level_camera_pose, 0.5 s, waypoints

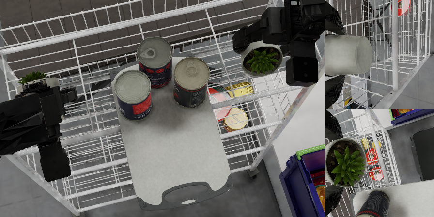R 197 970 455, -20 98 6, -98 -20 -1, 81. L -252 985 363, -23 88 41, -95 -11 -29, 81. Camera 1093, 0 95 33, 100 0 0
R549743364480598506402480499081 L437746341477588541405489471081

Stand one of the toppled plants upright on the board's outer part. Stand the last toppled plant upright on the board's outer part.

R545738346455589492421465550041 L455739327494566575401502489039
